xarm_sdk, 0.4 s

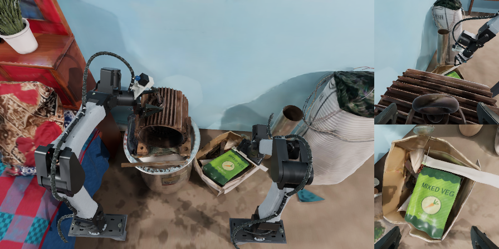R 351 -321 359, 31 2 -95, -55 -81 -20, 83. L 408 93 688, 25 -90 -36, -96 -28 2, 92. Camera -119 -26 1373, 52 0 -85, 3 -100 1
right.set_servo_cartesian([350.5, -320.9, 359.2, -167.9, -13.9, -37.3])
right.set_gripper_position(759)
left.set_servo_cartesian([407.7, 93.3, 688.3, 176.6, -69.1, -70.9])
left.set_gripper_position(841)

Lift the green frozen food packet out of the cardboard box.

right.set_servo_cartesian([326.7, -290.1, 300.5, -171.6, -5.8, -45.7])
right.set_gripper_position(765)
left.set_servo_cartesian([396.5, 133.1, 728.2, 177.0, -69.4, -71.2])
left.set_gripper_position(850)
